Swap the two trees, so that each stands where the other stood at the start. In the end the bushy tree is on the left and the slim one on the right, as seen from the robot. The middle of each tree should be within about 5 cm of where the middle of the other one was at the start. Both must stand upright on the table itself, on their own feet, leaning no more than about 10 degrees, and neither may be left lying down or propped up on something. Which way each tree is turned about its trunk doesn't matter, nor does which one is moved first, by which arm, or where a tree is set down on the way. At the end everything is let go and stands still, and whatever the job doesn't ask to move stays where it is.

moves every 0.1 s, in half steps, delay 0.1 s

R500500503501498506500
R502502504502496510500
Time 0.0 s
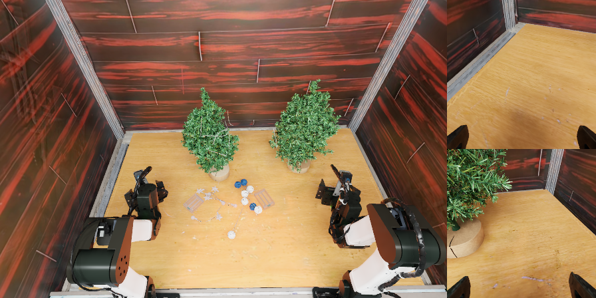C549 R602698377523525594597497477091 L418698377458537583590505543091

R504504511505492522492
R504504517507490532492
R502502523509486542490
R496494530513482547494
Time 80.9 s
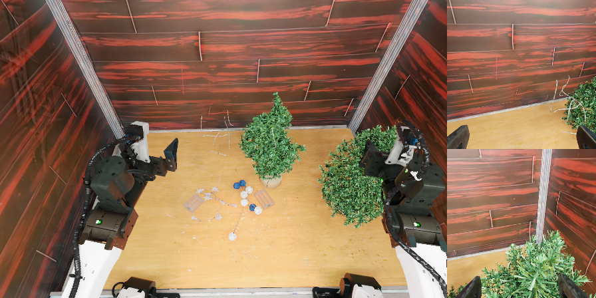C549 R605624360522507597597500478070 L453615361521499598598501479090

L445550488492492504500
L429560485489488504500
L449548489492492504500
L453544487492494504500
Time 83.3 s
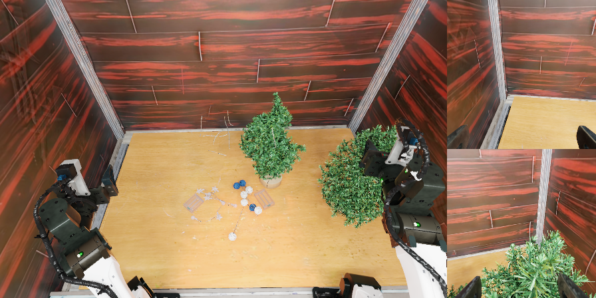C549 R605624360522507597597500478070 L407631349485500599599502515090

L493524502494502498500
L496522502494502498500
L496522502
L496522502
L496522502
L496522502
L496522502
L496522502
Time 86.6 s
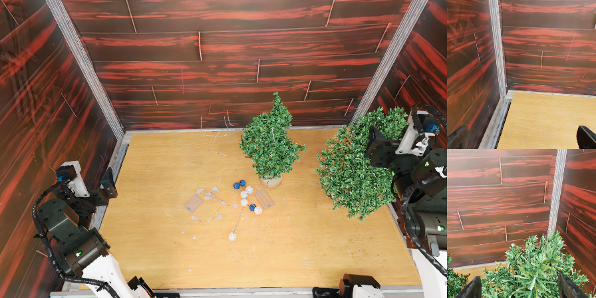C549 R595602354510500600600501490070 L407634349486503599599501514090

R421480447483466502490
R419496453482464500490
R419504456483462499490
R449514470484476500490
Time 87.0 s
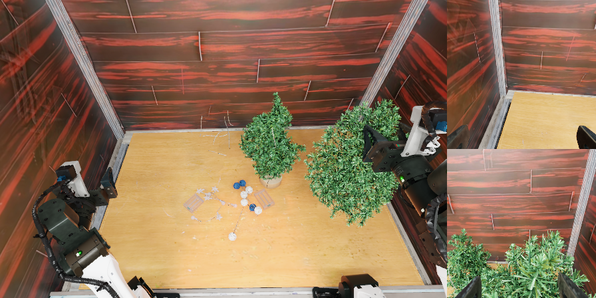C549 R582592344489499599599501511070 L407634349486503599599501514090

R451522477486476498490
R444526482486472498490
R430524481488466498490
R426518477491462498490
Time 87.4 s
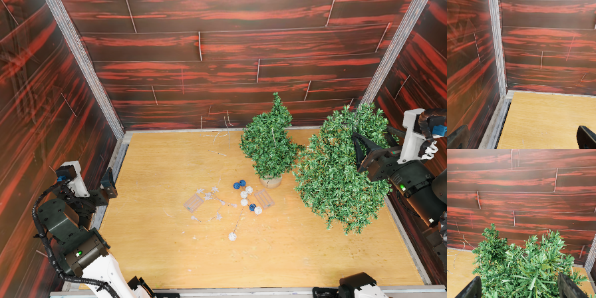C549 R573592340473502596596501527070 L407634349486503599599501514090

R427516475491462498490
R429516472491462498490
R428516468493462499490
R425518468491460498490
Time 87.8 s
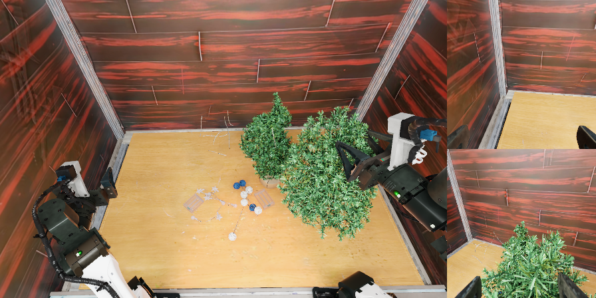C549 R562592335454502589589501546070 L407634349486503599599501514090

R421522470493460496490
R417524475494462498490
R409526481494462498490
R404528490494466498490
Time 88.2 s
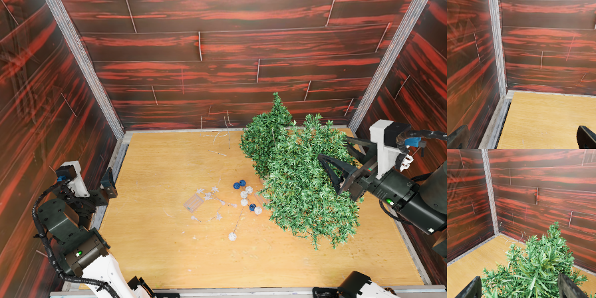C549 R547593328433502574574502567070 L407634349486503599599501514090

R426526501497476497490
R423530508497480497490
R421530510498482499490
R422524505498482499490
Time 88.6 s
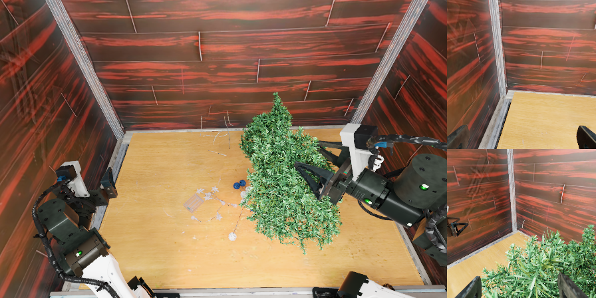C549 R535596328424504564565502576070 L407634349486503599599501514090

R420524511500486500490
R418524517500488500490
R425528518498490499490
R428522523
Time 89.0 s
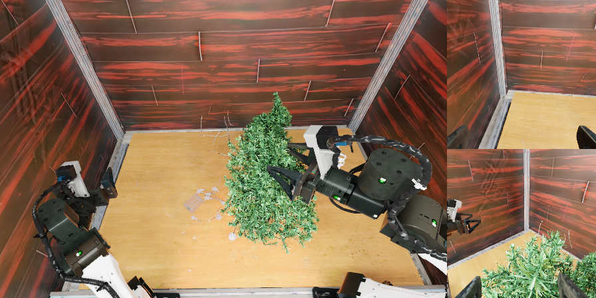C549 R523600331419507559559502581070 L407634349486503599599501514090

R427518528
R433518527
R429522532500504503490
R431520533502506504490
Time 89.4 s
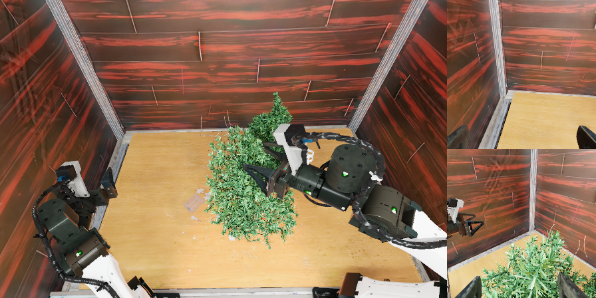C549 R510602335418507557558502582070 L407634349486503599599501514090

R436514530503504505490
R437514538503506505490
R437514547503508505490
R447506542503510505490
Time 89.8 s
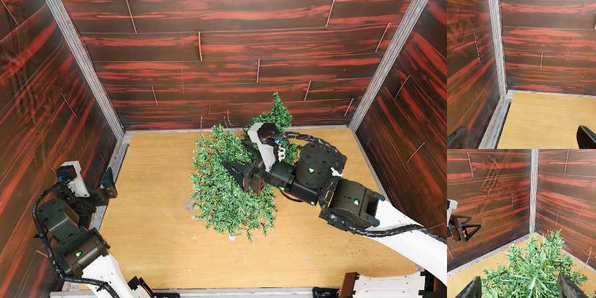C549 R501606341419506559559501581070 L407634349486503599599501514090

R447500547503510505490
R452488551506512508490
R462480549508512509490
R461486556506514508490
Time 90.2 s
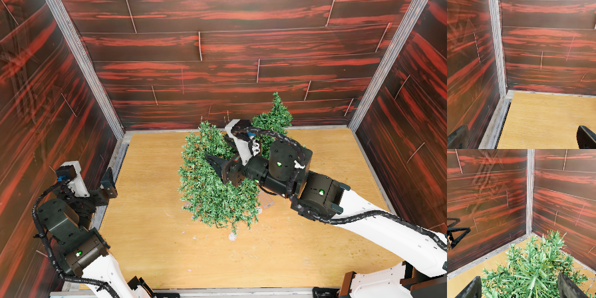C549 R491609349422506562562501578070 L407634349486503599599501514090

R460492563505516507490
R463492560505514507490
R469496568505516507490
R474496575506518505490
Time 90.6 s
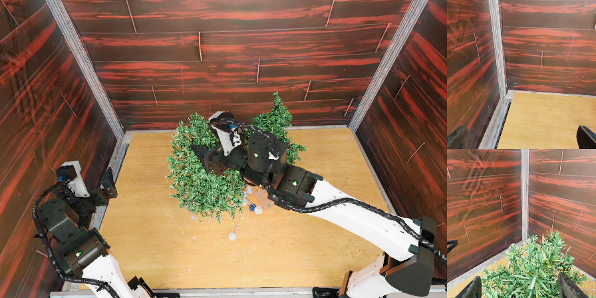C549 R482611359425504567567501575070 L407634349486503599599501514090

R481492570506516505490
R482492574506516505490
R484494578505518504490
R488492571506516502490
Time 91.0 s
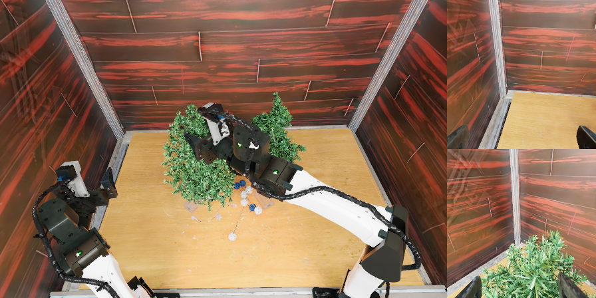C549 R478611369430502571571502570070 L407634349486503599599501514090

R487498575504516501490
R487502578503516500490
R488502571503516500490
R491512576501516496490
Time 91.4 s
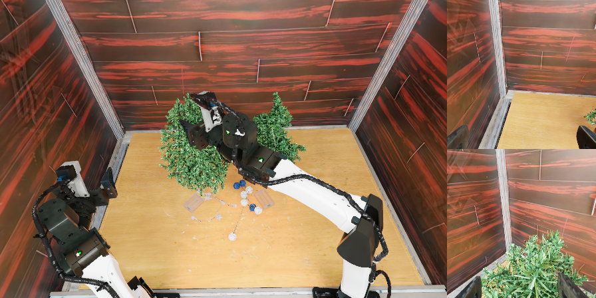C549 R475610382435498576576502565070 L407634349486503599599501514090

R494522579499516494490
R496522570499514494490
R499532572498514493490
R498536571496512492490
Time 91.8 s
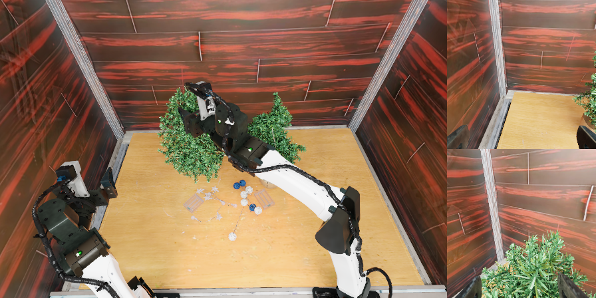C549 R473611393440497580580503560070 L407634349486503599599501514090

R500544560496510492490
R504554548495508491490
R507558526495506491490
R504556514496504492490
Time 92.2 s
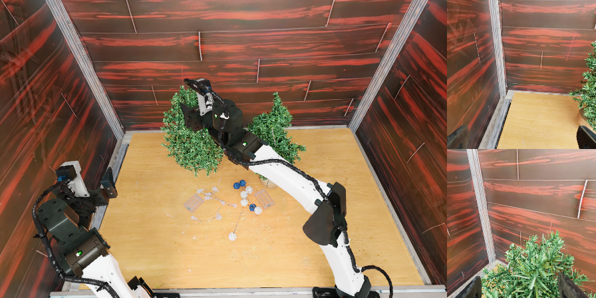C549 R474616401444498582582502557070 L407634349486503599599502514090

R504558508498502493490
R507548504
R510516498
R515492494506502502490
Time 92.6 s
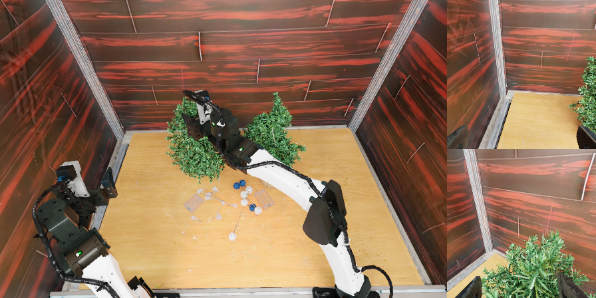C549 R472627403444501583583501556070 L407634349486503599599502514090

R516498493
R518504491
R516502493
R514510493497502495490
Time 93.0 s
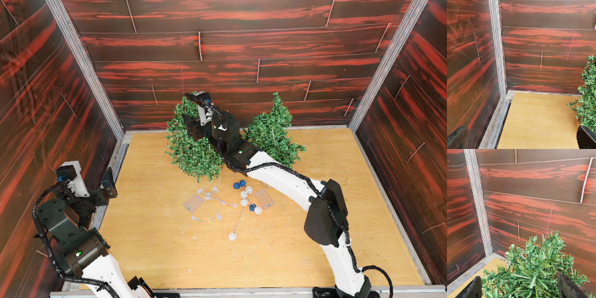C549 R473627402444499583583501556069 L407634349486503599599502514090

R514516496497502495490
R514522496495502493490
R514524496495502493490
R514524496494502492490
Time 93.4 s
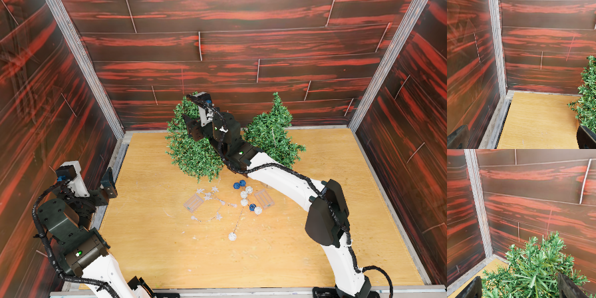C549 R473627402444497583583502556069 L407634349486503599599502514090

R511524496494502492490
R513524497494502492490
R511524496494502492490
R513522497492502491490
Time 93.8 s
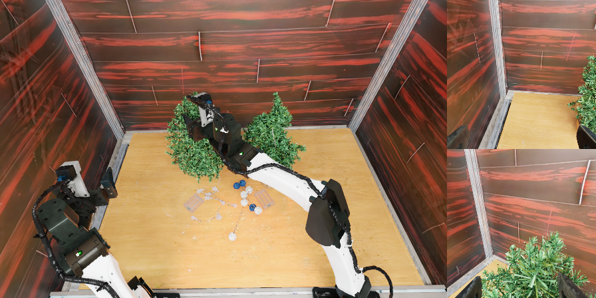C549 R473627402444497583583502556069 L407634349486503599599502514090

R510522498492502491490
R510524498492502491490
R510522498492502491490
R510524498492502491490
R511522499492502491490
R510524498492502491490
R510522498492502491490
R510522498492502491490
R511520499494502492490
R510516498494502492490
R510506498497502495490
R511498499500502497490
R511490499
R513480497503502497490
R514476499
R517472498
R517474498
R518476497502502494490
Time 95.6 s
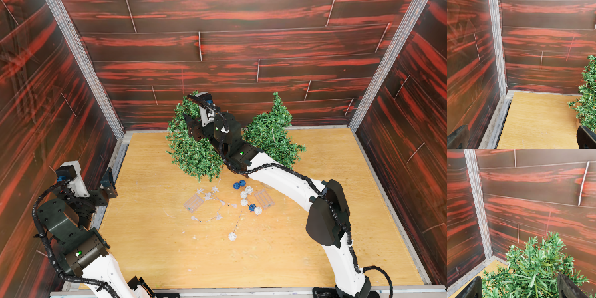C549 R474626403444496583583502556069 L407634349486503599599502514090

R517480496502500494490
R518480494502500494490
R518478494
R518476491
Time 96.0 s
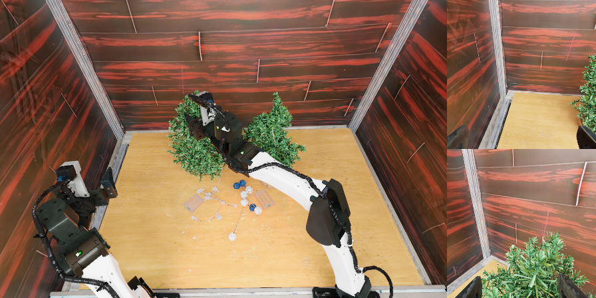C549 R475626403445497583583500555069 L407634349486503599599502514090

R515476489
R513476487
R513478487
R513480487
R513486487
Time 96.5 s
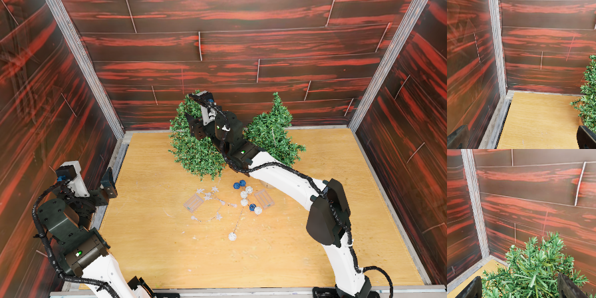C549 R475626403445497583583500555069 L407634349486503599599502514090

R512492489
R512498489
R511500491
R509504492500500497490
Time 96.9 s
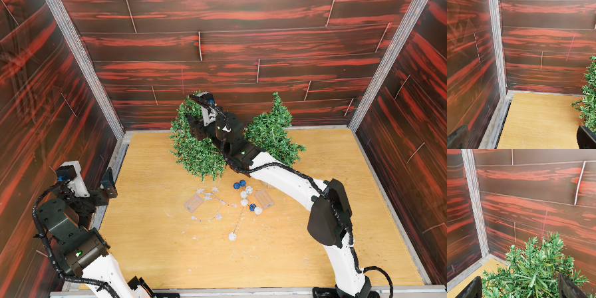C549 R475627403445497583583500555069 L407634349486503599599502514090

R508510494
R506510492
R508514494497500495490
R505518494495500493490
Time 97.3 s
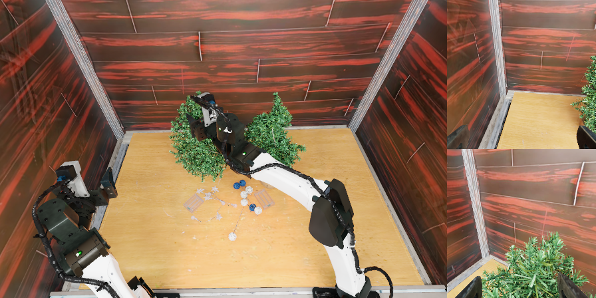C549 R476627403445496583583500555069 L407634349486503599599502514090

R505520494494500492490
R505522494494500492490
R507522495494500492490
R507522495494500492490
R505522497494500492490
R504522495494500492490
R504522495494500492490
R504522495494500492490
R505522497494500492490
R505522497494500492490
R504522495494500492490
R504522495494500492490
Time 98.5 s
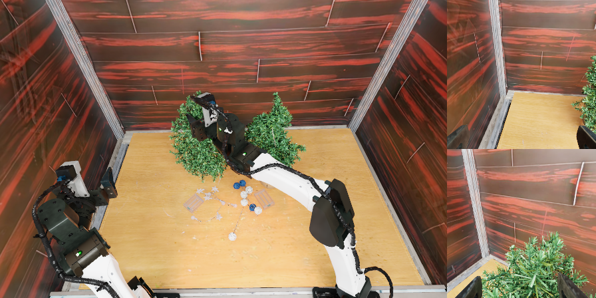C549 R476627402445497583583500555069 L407634349486503599599502514090

R504522495494500492490
R504522498494500492490
R504522498494500492490
R503522497494500492522
R503522497494500492522
